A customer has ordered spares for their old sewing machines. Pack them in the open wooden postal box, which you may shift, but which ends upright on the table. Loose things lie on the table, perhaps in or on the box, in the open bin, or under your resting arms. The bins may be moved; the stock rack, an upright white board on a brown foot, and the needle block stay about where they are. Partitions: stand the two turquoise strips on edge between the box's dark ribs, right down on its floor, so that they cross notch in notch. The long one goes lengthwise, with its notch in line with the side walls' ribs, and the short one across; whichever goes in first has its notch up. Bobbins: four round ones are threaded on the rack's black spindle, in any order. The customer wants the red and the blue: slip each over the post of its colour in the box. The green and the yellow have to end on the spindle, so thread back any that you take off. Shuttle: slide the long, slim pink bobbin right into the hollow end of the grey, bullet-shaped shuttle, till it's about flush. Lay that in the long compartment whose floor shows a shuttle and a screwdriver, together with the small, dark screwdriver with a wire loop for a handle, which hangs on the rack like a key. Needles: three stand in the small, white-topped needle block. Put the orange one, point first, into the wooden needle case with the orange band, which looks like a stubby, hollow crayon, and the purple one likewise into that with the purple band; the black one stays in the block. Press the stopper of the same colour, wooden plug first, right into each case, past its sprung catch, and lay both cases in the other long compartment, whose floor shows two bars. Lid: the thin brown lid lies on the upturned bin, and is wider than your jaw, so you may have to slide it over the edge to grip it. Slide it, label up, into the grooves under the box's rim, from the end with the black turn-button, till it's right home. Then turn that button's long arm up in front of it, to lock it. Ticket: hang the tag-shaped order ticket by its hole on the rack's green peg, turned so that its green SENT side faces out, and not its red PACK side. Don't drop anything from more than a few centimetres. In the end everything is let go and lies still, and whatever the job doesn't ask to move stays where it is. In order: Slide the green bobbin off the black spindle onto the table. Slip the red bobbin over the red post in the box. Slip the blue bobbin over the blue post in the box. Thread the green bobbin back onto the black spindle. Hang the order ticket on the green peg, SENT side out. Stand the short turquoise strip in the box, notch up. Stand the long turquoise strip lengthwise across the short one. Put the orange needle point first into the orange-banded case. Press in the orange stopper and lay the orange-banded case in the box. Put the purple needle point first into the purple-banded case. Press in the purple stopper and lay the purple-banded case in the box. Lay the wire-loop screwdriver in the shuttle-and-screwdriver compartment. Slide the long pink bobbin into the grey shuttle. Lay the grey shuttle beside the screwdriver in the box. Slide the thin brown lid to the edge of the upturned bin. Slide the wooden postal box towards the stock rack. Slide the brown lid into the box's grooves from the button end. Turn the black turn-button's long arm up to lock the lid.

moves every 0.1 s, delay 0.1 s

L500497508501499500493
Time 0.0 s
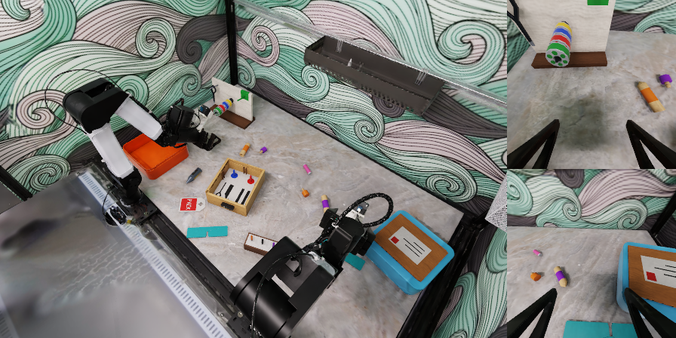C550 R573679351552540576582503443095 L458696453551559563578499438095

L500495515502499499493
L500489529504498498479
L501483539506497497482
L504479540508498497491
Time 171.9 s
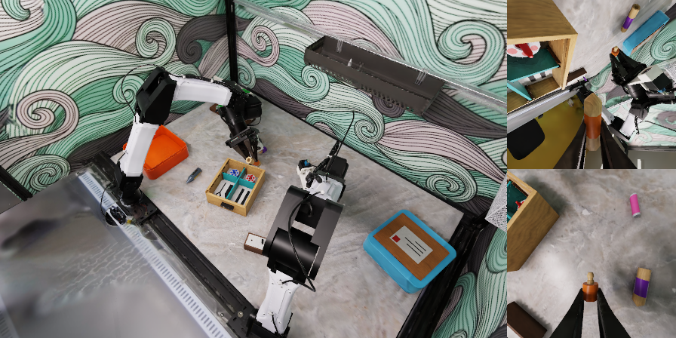C550 R538690371480587544597510523019 L501668393541542419579439508020

R482480479498512507490 L513496512504500488490
R480483475497513508490 L511494510503501489490
R475482468495514509490 L511494510503501489490
R473477471495518509490 L510494509502500491490
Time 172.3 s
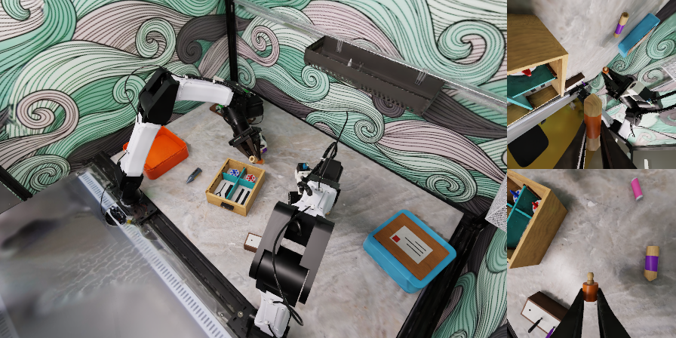C550 R534686364481589543598515513019 L503669395543542420576435506020

R471475475494520510490 L507493507502500492490
R469479483492523511490 L506492506502500493490
R469482489491524513490 L506491506501500493490
R471484495490525513490 L506491506501500493490
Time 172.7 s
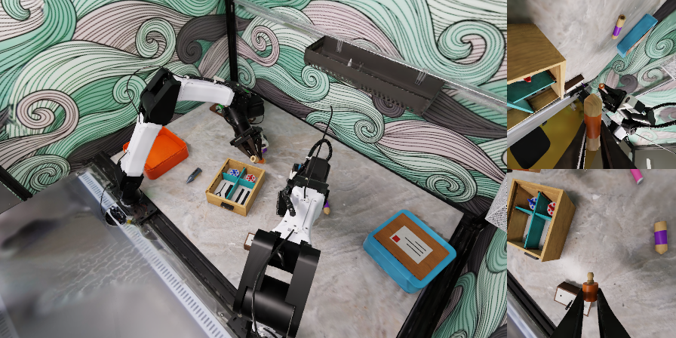C550 R523678357483591538597522492019 L504670396543542420575434505020

R473480500491526512490 L506492506501500493490
R475475504493527511490 L504493504501500495490
R474474504493527511490 L503496502501500496490
R474476504493528512490 L502498501
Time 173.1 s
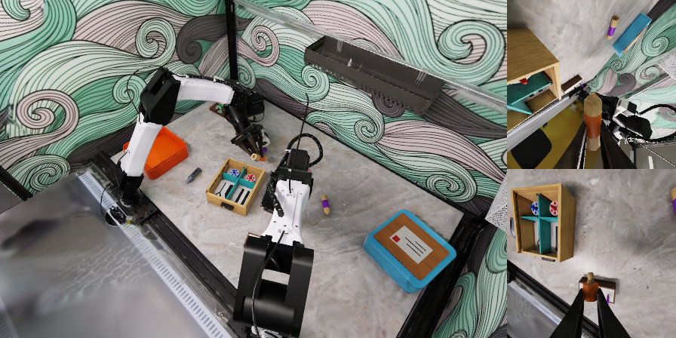C550 R514674356482593532591528468019 L505668397545541421572431505020

R474476505493527512490 L501498500
R475477515492527512490
R476478523491527512490
R478480533490526511490
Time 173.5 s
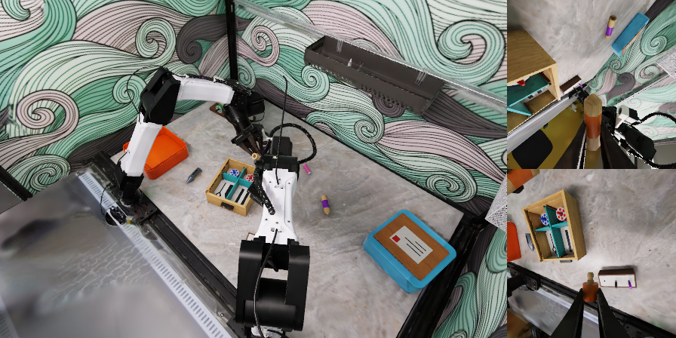C550 R506667360481594528578532446019 L505668397546540421571429505020

R480482535490524511490
R484484531492521510490
R485484530492519509490
R483484531492519509490
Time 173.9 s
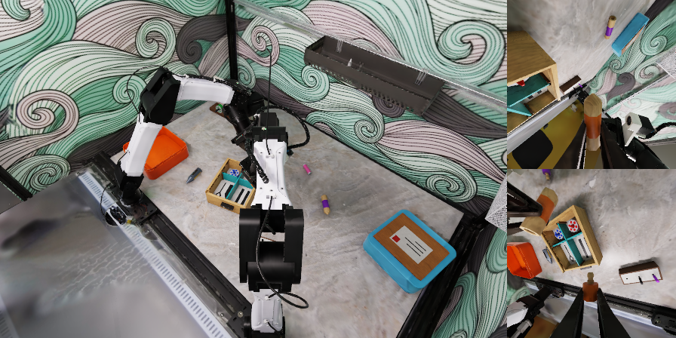C550 R501662371480595524563531428019 L505668397546540421571429505020

R483484531493517509490
R482485531493517509490
R484486527492516509490
R486487523494513509490
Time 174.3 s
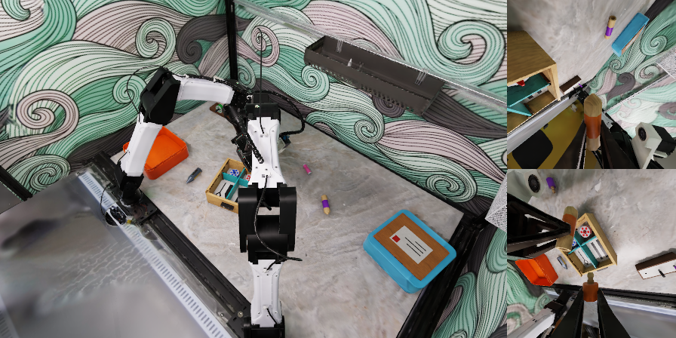C550 R496657384479595523549530418019 L505668397546540421571429505020

R487491517495511508490
R488493512496509507490
R490494509497506506490
R494498506499504506490
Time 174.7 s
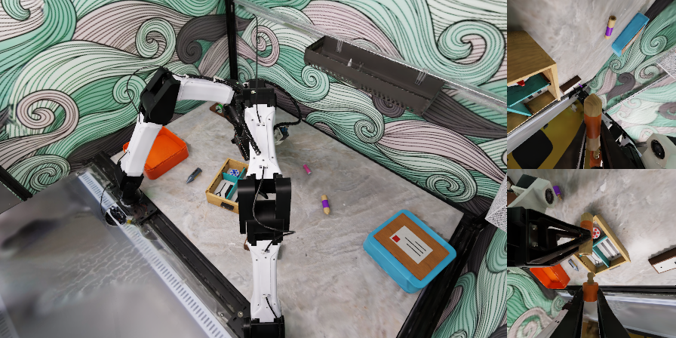C550 R494654390478595522540530413019 L505668397546540421571429505020

R499502504499502505490
R502504505500501504490
R502506506500501504490
R502506506500501504490
